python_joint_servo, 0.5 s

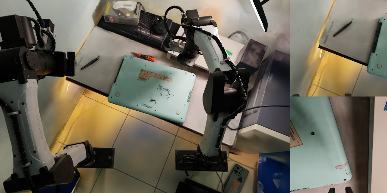R joints 10 120 103 -75 0 -49, 392 -162 97, -3 -1 -100, 86 -52 -2, 11. L joints 13 76 98 -85 6 12, 269 275 313, 46 0 -89, 0 -100 0, 94. Camera -15 10 892, 31 0 -95, 3 -100 1
right.servo_j([0.174, 2.102, 1.801, -1.301, -0.001, -0.857])
right.gripper.move(0.011)
left.servo_j([0.231, 1.328, 1.707, -1.478, 0.106, 0.203])
left.gripper.move(0.094)

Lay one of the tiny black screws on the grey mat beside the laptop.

right.servo_j([0.382, 1.921, 1.610, -1.241, -0.003, -0.146])
right.gripper.move(0.010)
